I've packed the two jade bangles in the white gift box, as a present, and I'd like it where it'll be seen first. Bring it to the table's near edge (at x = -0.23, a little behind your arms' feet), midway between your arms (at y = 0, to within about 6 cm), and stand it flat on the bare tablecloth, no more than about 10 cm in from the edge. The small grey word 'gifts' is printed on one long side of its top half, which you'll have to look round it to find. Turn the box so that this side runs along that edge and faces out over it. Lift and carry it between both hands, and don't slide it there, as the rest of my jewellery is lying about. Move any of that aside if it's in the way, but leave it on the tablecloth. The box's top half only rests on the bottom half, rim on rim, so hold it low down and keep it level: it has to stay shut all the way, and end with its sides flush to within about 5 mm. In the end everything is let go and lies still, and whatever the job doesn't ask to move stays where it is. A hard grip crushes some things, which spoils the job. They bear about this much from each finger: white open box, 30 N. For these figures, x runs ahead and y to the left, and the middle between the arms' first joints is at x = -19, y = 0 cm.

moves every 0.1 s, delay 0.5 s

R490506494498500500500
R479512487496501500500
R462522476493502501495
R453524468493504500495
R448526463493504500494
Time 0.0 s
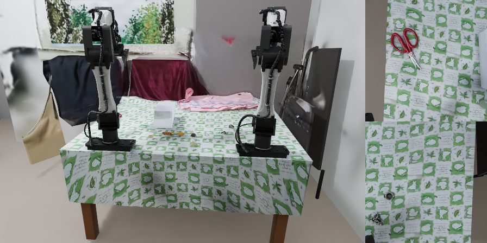C518 R595532539504588547600499493094 L417531554502588548600501494094

R448528463492505500494
R448531463491506500494
R448533464491506500494
R449534465491506501494
R449534466492507501494
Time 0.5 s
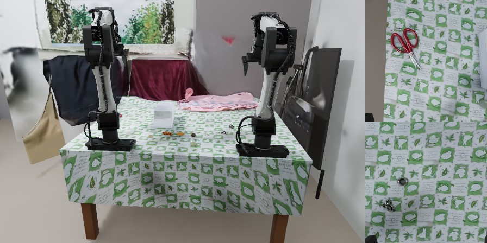C518 R581541533500592540600500499089 L417531554502588548600501494094

R448534469492506501494
R444536472492505501494
R443539474492504501494
R441541473492503502495
R442543472491502503494
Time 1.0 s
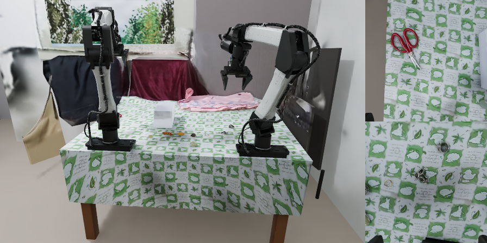C518 R555555518496597526600502509078 L417531554502588548600501494094

R442545471490501503495
R451546472490500501494
R460545473491499499500
R473537479493500498500
R483529483494501497500
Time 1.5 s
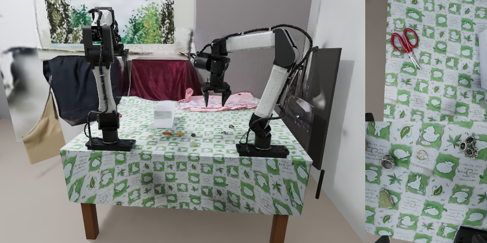C518 R532571504497599513599501515068 L417531554502588548600501494094

R492517490496502498500
R498509493497502499500
R502504495
R504503495498501498500
R504502495498501497500
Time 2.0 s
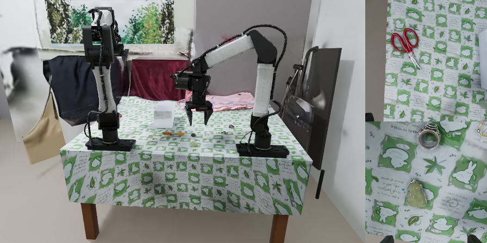C518 R516588494499600502598501520061 L417531554502588548600501494094

R505502495498501497500
R505502496499501497500
R505502496499500497500
R505502497499500497500
R506502498499500497500
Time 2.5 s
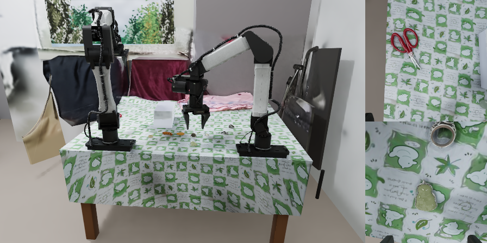C518 R513591493498600501598502519061 L417531554502588548600501494094

R505501499
R504500499
R502500500
hold
hold
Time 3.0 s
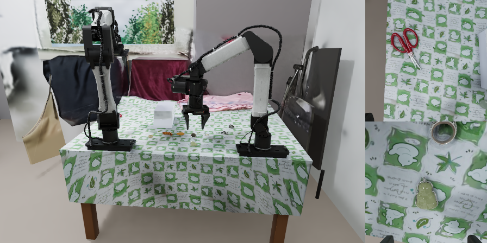C518 R513591492498600500598502518061 L417531554502588548600501494094

hold
hold
R494513500501498502495
R489527500501496503495
R486536500501495503495
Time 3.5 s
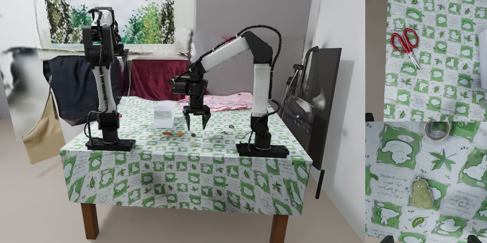C518 R514591492500600499598500518061 L417531554502588548600501494094

R481537502502495505500
R482528503502495507500
R485521503502496506500
R488515502502496505500
R489512502502496505500
R491508502501496504500
R491504502501497504500
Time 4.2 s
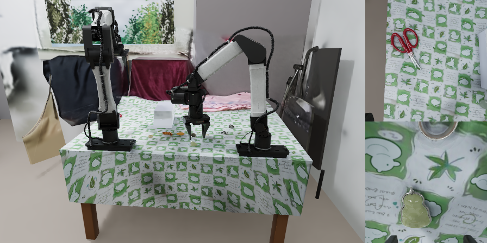C518 R515601491505600498598496519055 L417531554502588548600501494094

R491502502501497504500
R491501502501497504500
R491501502501497504500
R491501502501497504500
R492501502501497504500
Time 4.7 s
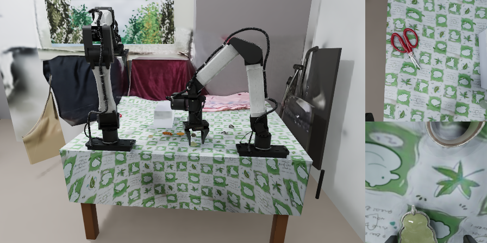C518 R515608491504600498598497520055 L417531554502588548600501494094

R495500501501498502500
hold
hold
hold
hold
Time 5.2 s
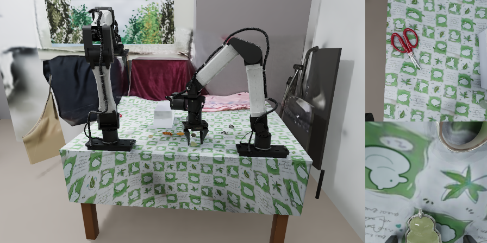C518 R513608491502600499598499522055 L417531554502588548600501494094

hold
R501500500500500500495
R501500500500500500495
R501500500500500500494
R501500500500500500494
R501500500500500500494
R501500501500500500494
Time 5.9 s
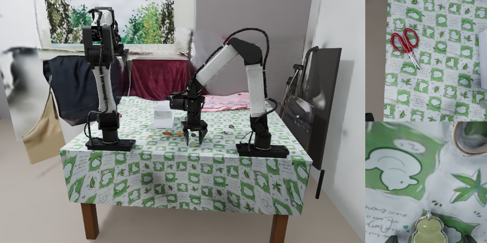C518 R512608491500600499597500523054 L417531554502588548600501494094

R500500501500500500494
R500500501500500500494
R500500501500501500494
R501500500500501500494
R500500501500501500494
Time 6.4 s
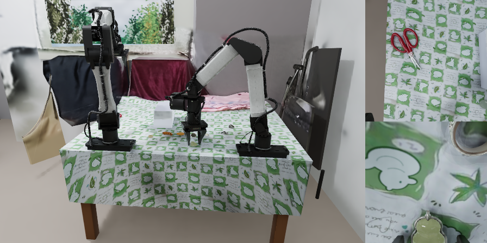C518 R512608491500600499597500523043 L417531554502588548600501494094

R501500500500501500494
R501500500500501500494
R501500500500501500494
R501500500500501500495
R501500500500500499495
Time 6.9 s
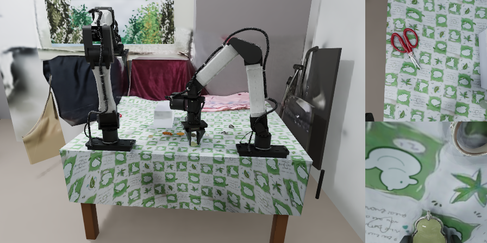C518 R512608491500600499597500523032 L417531554502588548600501494094

R501496500500500500507
R501492500
R503485501
R504478502
R506474503
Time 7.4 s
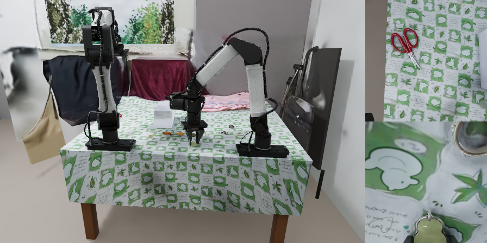C518 R512608491500600499597500523028 L417531554502588548600501494094

R505472505
R501476505
R497481504
R495485503
R493486504501499502500
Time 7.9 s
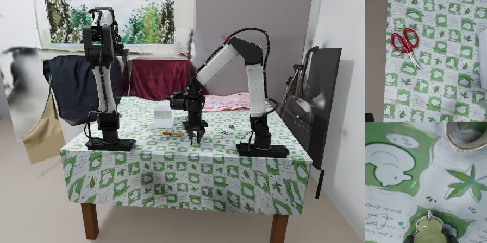C518 R514607491502600498597499523028 L417531554502588548600501494094

R493486504501499503500
R493486504501499503500
R494488503501499503500
R497492502
R499496501
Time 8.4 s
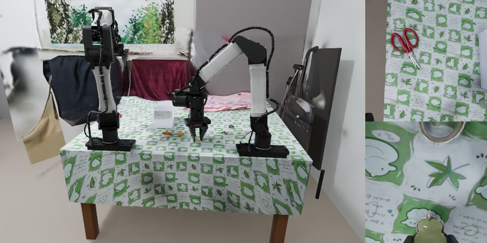C518 R516604491503600498597498523028 L417531554502588548600501494094

hold
hold
hold
hold
R510498504
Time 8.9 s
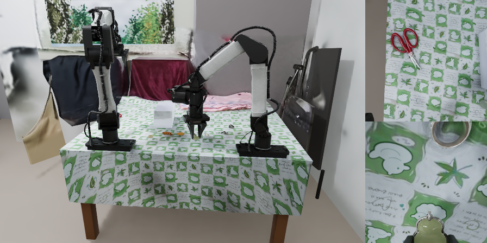C518 R514601492500600499597500523028 L417531554502588548600501494094

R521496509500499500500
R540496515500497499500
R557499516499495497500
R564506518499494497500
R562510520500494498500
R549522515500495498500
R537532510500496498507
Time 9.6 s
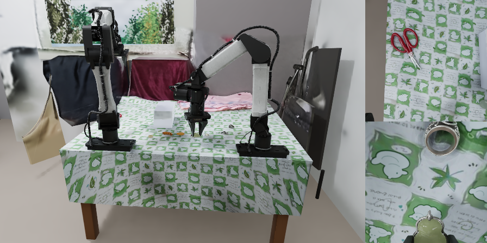C518 R516599495497600500597503523028 L417531554502588548600501494094

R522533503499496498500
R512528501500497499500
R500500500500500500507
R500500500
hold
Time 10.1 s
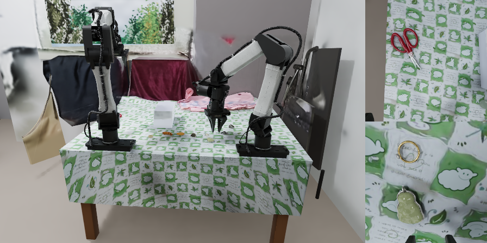C518 R539599504498600500598502521024 L417531554502588548600501494094

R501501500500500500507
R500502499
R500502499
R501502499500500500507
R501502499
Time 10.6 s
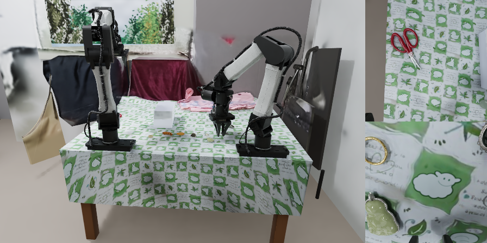C518 R543603504499600499597501522020 L417531554502588548600501494094

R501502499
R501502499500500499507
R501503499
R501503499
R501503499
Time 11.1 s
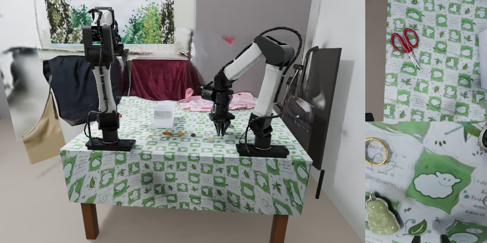C518 R543603505499600500597501522016 L417531554502588548600501494094

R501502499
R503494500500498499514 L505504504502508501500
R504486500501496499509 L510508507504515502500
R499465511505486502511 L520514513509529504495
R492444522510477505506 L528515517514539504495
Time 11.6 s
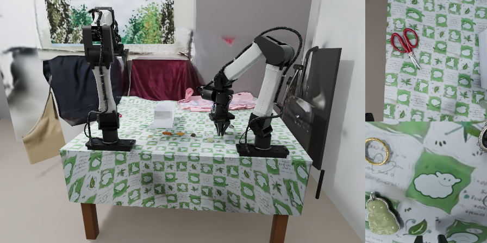C518 R542603505499600500597501522013 L417531554502588548600501494094

R478435543515471512513 L532514517517544504494
R471438554517467516509 L533513516518545503495
R468452559515465518514 L534515515518545502494
R462461560513462520510 L535516514517546501495
R456471561511461522513 L536517512517546499494
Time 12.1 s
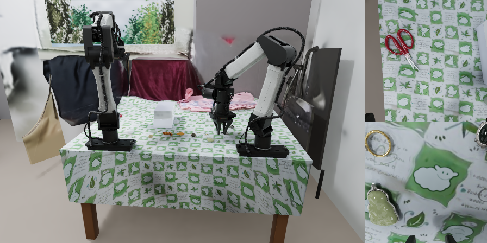C518 R542599505498600501596502529027 L419537555507588547598503480091

R451473565511460525508 L536519512516546498500
R447474565511460527512 L537525511514545497494
R445474564510460528508 L538529510512545496500
R442477560509459528510 L540530508511545495495
R440480556507460527506 L540530506510544494500
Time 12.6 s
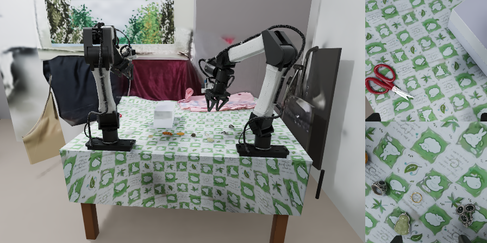C518 R534579527476596514580511559048 L429547559529582548576510436082

R442487549505464523505 L538531503507540493500
R445492542504468520500 L536531501504536493500
R455496528503474516500 L532524499502529494500
R463498517501480513500 L528516498502523495500
R477497503499486509500 L519502498503514495500
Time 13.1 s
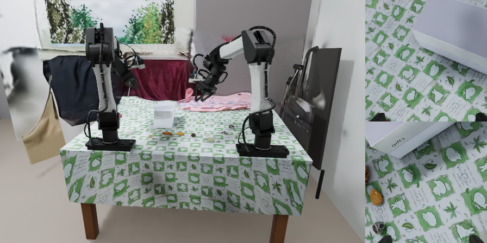C518 R518574553449586505545522587066 L440559564553577535536517408073

R484496496498491507500 L513493500503509495500
R489497491497493506500 L509491500502505495500
R489498492497495506500 L508492500501504495500
R489498494497495506500 L508494498500503495500
R489498495498496505500 L508494498499503495500
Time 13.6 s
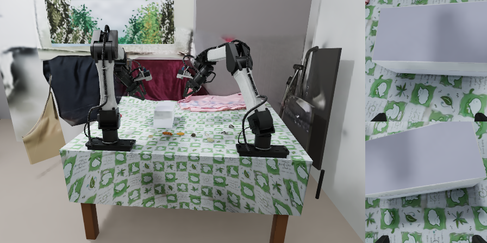C518 R502573571436577494514520597069 L449573565564575515503517401073

R490498496498497505500 L507495498499502496500
R493500497498498503500 L505496498498501497500
R496500499 L503499496
L501500496
L500501497
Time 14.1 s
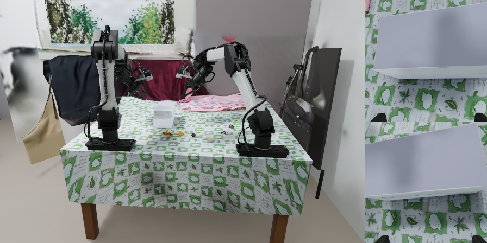C518 R500573571435575490509520598069 L451573566566574514497521402073

L500501497
L499501499
hold
hold
hold
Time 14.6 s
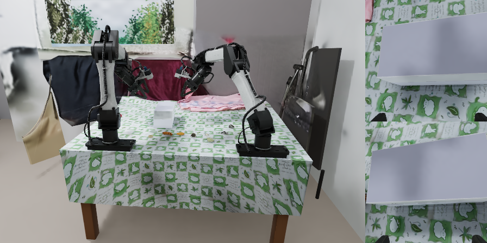C518 R498573570432572487505523597069 L453571566569571513497521402073

hold
R496517500502500500500 L502518506502500501500
R491535498504499501500 L505536511504500501500
R488551495504499501500 L508553514505500502500
R484550496506499502500 L509562515505499502500
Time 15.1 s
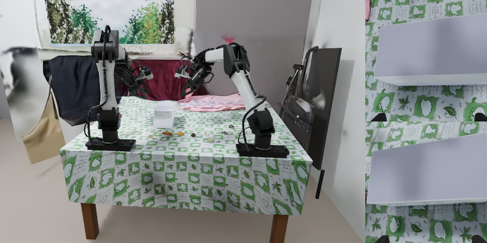C518 R498572570432572487505523597069 L453571566569572512497520402073

R483537503508499503500 L508555514505499502500
R485531507508501503500 L507547512505498502500
R489529507505502502500 L505537508504498502500
R492533503501502500500 L505533504503497502500
R494531501 L503528502501498502500
R495528499499502498500 L502525500500498502500
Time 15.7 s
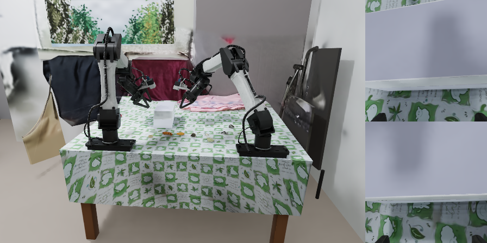C518 R496589565433573482502525597069 L456586567569572510494520402073

R497523498499502498500 L500522499500498502500
R497520499499502498500 L500520497500498502500
R499517499499503498500 L499515498500498503500
R501514499499503498500 L499512499500498503500
R501512499499503498500 L498510499500498503500
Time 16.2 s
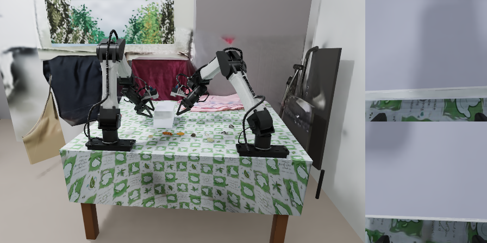C518 R492598566432571485500521598069 L459597568570571510494520402073

R501511499500502498500 L497510499500498502500
R501511499 L497510498500498502500
R502511499499502498500 L497510498500498502500
R502509499 L497508498500498502500
R501506501 L498505500
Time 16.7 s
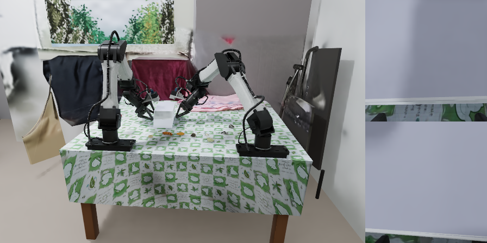C518 R491601566432571484500522598069 L460601567569571510494520402073

R501504501 L498502501
R500502500
hold
hold
hold
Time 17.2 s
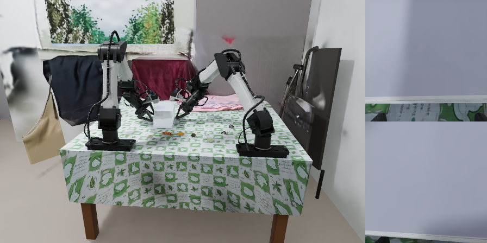C518 R491603566432572485502522597069 L459603567568572511495519402073

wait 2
R494494504502500501500 L504495501501500500500
R488488509504500502500 L507491503503499499500
R483487509504499503500 L512489502503500499500
R479485509505499505500 L516487500504502498500
R479479504504498506500 L517482499503503496500
R478474499503496508500 L519477496502504493500
R473461497505495511500 L523468497503506490500
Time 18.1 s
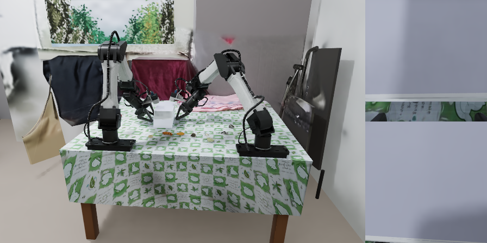C518 R491603566433572485502522597069 L459603567568573511495520402073

R469449496507493514500 L528459499504508488500
R474448496505495513500 L529451498505509487500
R479447495504497512500 L531444496506511486500
R480438501508499514500 L536444495505513484500
R481429507512502517500 L540446494503514483500
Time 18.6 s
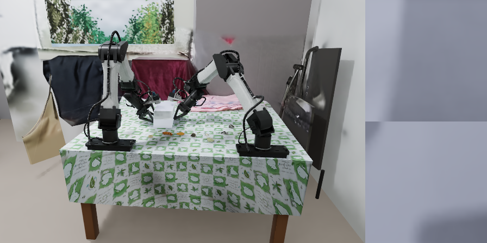C518 R488603566433573485502522598069 L461604567567573511496518402073

R487428508514505517500 L545449494502516483500
R490430509515508518500 L548452493502518483500
R493435508515509518500 L551458492501519482500
R494440508514511517500 L552465489499520482500
R495443508514511517500 L552471487497520483500
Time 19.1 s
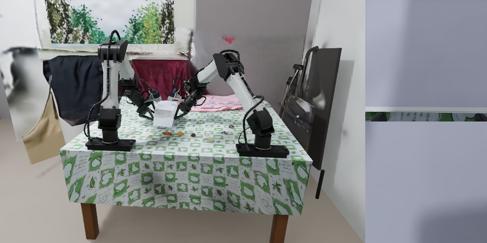C518 R489602565433573485504523597069 L462600566567574508492518402073

R496443510515512516500 L552472486497520484500
R497442512516512517500 L552471485497519484500
R497441515517512517500 L553471485496519484500
R497441517518512517500 L552473485496519484500
R497442519519512517500 L552475485495519484500
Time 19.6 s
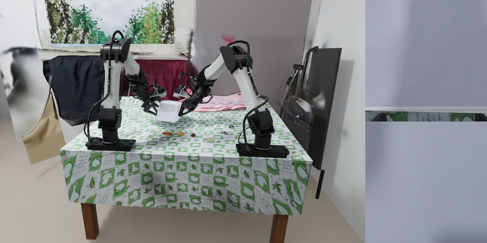C518 R497597562432573496518521596069 L470594567568573500478520405073

R495446519519510516500 L550479483495517484500
R493449520519509516500 L547482483494515484500
R489459521517506515500 L544484486496513484500
R487469521516505514500 L543486490498511483500
R485470522516502513500 L536490485496509484500
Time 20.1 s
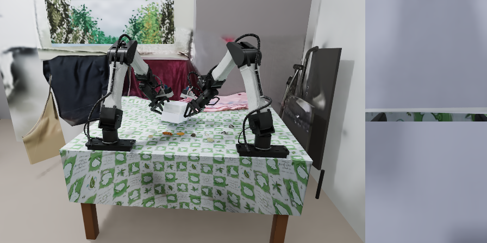C518 R505598558433574508535521591069 L480595568567573487461520410073

R484470523516501512500 L531495479494507486500
R483470524515500512500 L528496479493506487500
R482473523514499511500 L527498478492506488500
R484474519513498511500 L519499483492504491500
R487475516512498509500 L511499486491502494500
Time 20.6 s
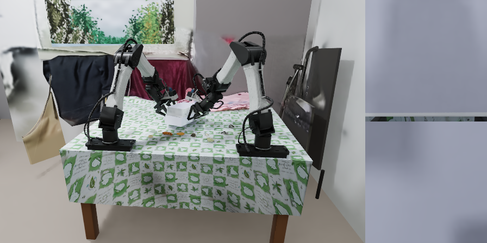C518 R510601555434573516545521587069 L487598568566573480451522416073

R495487507506500505500 L503507493494500499500
R503501498500501501500 L495514501497499504500
R505500497 L493514501497499504500
R507498497 L492513502497499504500
R505494501 L492513501497499504500
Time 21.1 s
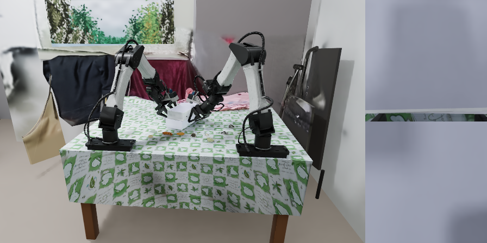C518 R511603555435574517547521586069 L488600568567571480450524417073

R503492503 L495508501498500503500
R502492502 L498500501
R502492502 L498498501
R502492502 L498498501
R502492502 L499498501
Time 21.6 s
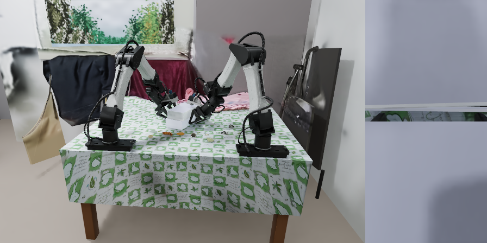C518 R512605553435574517547522586069 L487602568567572479451522416073

R502492502 L499498501
R502492502 L499498501
R502493502 L499498501
R500493502
R499493501
R498494501
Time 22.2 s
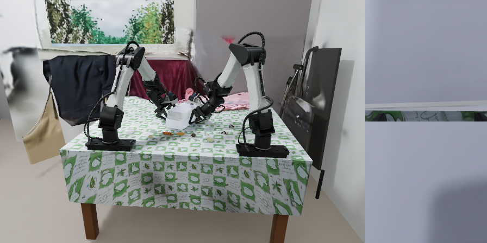C518 R512605553434574517547522586069 L487604568565573479450520416073

R498497500
hold
hold
hold
R502496496499499499500 L496495501
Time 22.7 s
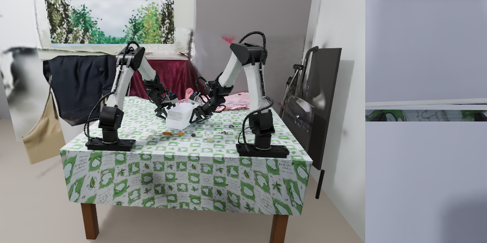C518 R513604554434573518547522585069 L487603568565573478450519416073

R506493493 L492491501499499500500
R515483487497494498500 L484476501497493501500
R522476482497490497500 L477463500496487502500
R529466488498483497500 L474448493495476503500
R528456496500478498500 L475434486496468503500
R524453511504472499500 L480438473495462502500
R521456515505468499500 L486449470495459501500
